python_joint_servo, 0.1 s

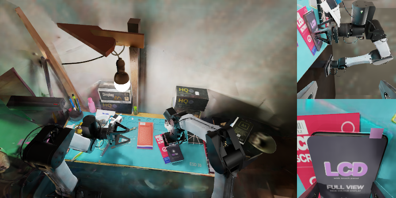R joints 30 113 78 -55 -2 10, 306 -123 28, -2 3 -100, 35 -94 -4, 73. L joints -7 97 25 65 82 -84, 263 114 156, 3 -100 -2, 1 -2 100, 91. Camera -110 -3 846, 67 4 -74, 10 -99 3
right.servo_j([0.527, 1.979, 1.369, -0.966, -0.035, 0.169])
right.gripper.move(0.073)
left.servo_j([-0.115, 1.686, 0.435, 1.137, 1.430, -1.470])
left.gripper.move(0.091)

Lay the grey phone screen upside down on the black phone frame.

right.servo_j([0.527, 1.979, 1.368, -0.981, -0.032, 0.178])
right.gripper.move(0.088)
left.gripper.move(0.092)
